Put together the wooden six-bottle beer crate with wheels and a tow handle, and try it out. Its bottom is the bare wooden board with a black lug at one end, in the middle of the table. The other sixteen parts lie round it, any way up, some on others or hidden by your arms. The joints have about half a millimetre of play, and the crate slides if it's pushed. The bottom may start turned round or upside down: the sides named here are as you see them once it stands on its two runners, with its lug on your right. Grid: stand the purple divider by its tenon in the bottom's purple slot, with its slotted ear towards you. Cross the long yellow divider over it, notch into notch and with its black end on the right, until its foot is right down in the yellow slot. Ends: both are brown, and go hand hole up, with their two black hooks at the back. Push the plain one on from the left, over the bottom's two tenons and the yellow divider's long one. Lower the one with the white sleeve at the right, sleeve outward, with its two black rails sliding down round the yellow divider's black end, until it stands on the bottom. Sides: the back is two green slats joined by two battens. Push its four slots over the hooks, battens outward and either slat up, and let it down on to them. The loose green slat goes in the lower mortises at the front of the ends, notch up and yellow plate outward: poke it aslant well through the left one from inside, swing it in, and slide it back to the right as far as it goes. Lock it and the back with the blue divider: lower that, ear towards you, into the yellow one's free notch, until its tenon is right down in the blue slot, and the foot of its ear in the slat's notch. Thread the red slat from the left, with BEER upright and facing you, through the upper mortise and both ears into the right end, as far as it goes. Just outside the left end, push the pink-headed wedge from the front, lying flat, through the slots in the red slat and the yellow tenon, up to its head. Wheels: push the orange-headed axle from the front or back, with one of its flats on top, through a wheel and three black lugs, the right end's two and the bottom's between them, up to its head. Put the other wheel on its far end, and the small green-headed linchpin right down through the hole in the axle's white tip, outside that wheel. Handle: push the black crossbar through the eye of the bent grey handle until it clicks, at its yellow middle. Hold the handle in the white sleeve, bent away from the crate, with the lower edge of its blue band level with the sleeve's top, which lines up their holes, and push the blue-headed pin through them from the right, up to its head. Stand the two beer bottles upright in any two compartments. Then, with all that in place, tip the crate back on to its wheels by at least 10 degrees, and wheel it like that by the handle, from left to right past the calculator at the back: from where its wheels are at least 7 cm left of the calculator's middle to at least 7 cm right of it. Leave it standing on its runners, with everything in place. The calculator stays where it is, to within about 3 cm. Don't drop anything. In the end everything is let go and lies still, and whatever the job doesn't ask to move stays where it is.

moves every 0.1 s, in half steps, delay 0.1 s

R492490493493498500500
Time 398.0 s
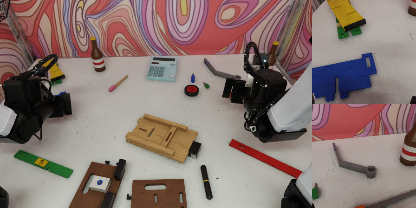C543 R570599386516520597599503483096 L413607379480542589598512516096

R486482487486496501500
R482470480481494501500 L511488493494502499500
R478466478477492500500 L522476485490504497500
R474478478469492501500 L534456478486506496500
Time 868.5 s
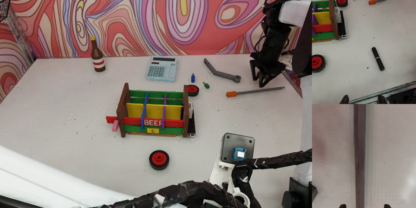C543 R589612398499600503518503402035 L524577289528551581595495470029

R504544509
R503544506
R502546504
R501552498493500500500
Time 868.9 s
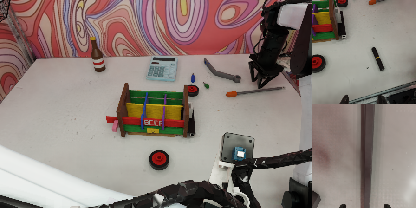C543 R589614400499600504517504402035 L524577289528551581595495470029

R501554494490500501500
R501554494490500501500
R501554491490500501500
R501552491490500501500
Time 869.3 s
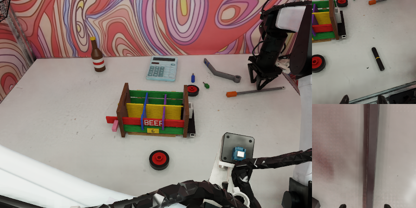C543 R589616401499600505517505402035 L524577289528551581595495470029

R501546491490500501500
R501540494491500499500
R501538491490500501500
R501538491490500501500
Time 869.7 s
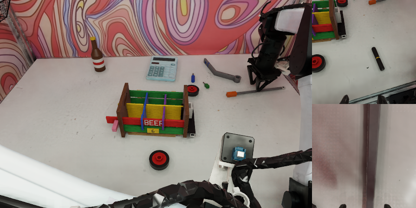C543 R589618401499600505517505402035 L524577289528551581595495470029

R500538488490500501500
R500538488490500501500
R501532491490500501500
R501518494
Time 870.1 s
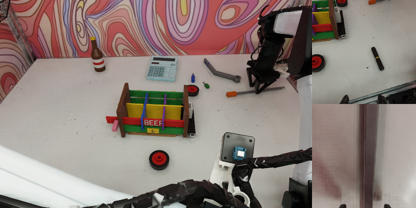C543 R589621400499600502517502402035 L524577289528551581595495470029

R501504498
hold
hold
hold
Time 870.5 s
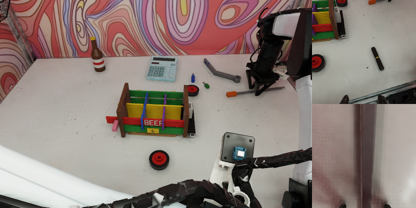C543 R589622400499600501517501402035 L524577289528551581595495470029

hold
hold
hold
R501502498500500500465
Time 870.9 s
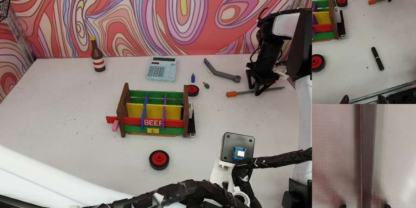C543 R589622400498600500517501401035 L524577289528551581595495470029

R501502498500500500465
R501504498500500500486
R498502499500500500492
R498502499500500500492
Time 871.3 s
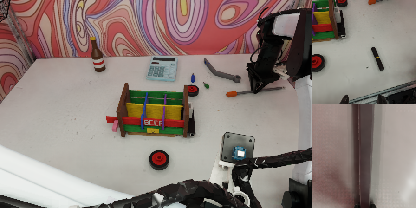C543 R590622399499600500517500401008 L524577289528551581595495470029

R498502499500500500492
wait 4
R500474500
R500446500
R483432478500490500492
R467422462503482499492
R457424450503476499492
R448412451508470498492
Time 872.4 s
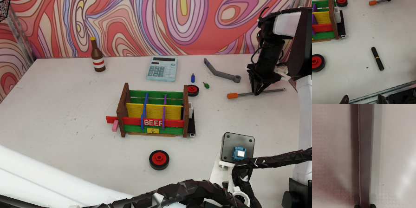C543 R588621394498600494519495402008 L524577289528551581595495470029

R441412454515464497492
R438420448514462499492
R455434469514470499492
R459438476517470498492
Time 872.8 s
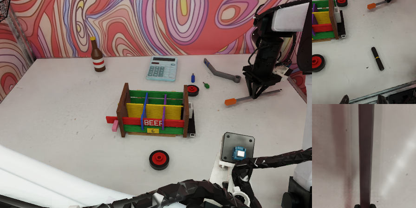C543 R580614383499600492533493406008 L524577289528551581595495470029

R455442467514468499492
R444440449513462498492
R455436469514470499492
R455438469516470500492
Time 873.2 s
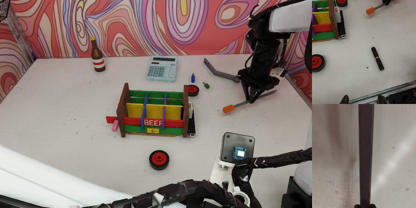C543 R574612375500600492546493412008 L524577289528551581595495470029

R453442461514468499492
R444444442512464500492
R452446463513470501492
R457444463513470501492
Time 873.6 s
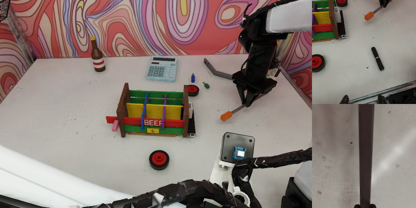C543 R567608366501600493558494419009 L524577289528551581595495470029

R454448455511470502492
R446448438509466501492
R454450455510472503492
R456450452510472503492
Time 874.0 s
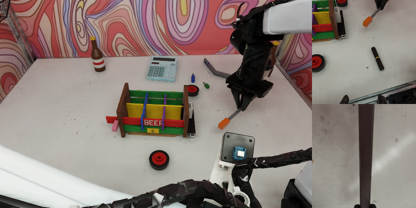C543 R560605359502600495569495428009 L524577289528551581595495470029

R455454446508470502492
R446452429506464501492
R454454448505472503492
R460454446505472503492
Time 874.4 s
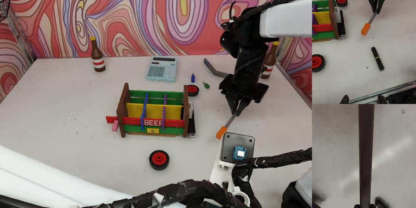C543 R553601350502600496579496439009 L524577289528551581595495470029

R458458441505472503492
R450456427505466503492
R460456442505474503492
R466458450505478503492
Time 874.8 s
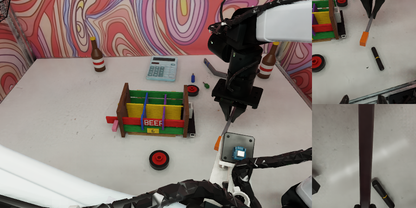C543 R546598342503600497587496451009 L524577289528551581595495470029

R472464453503480502492
R470466452503480502492
R475466455504484505492
R480468463504488505492
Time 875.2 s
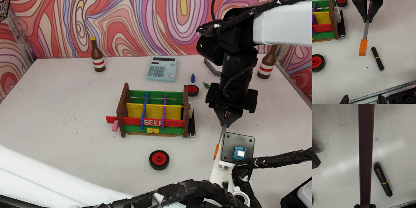C543 R541596336504600497592495461009 L524577289528551581595495470029

R488472472504494505492
R489472475504494505492
R489474475504494505492
R487472474504494505492
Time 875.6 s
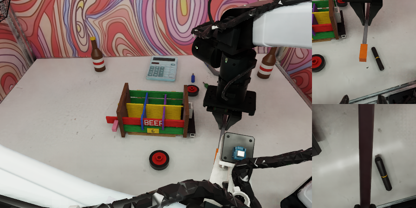C543 R539595333504600497594495465009 L524577289528551581595495470029

R486472473504494505492
R486472476504494505492
R490472478504494505492
R494472483506496506492
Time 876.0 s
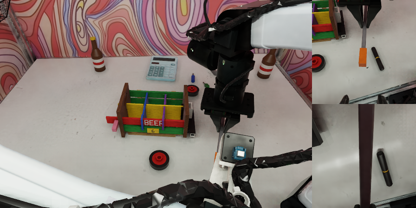C543 R537595330505600496595494469009 L524577289528551581595495470029

R496474486506498506492
R497474489506500506492
R497476489504500505492
R497476489504500505492
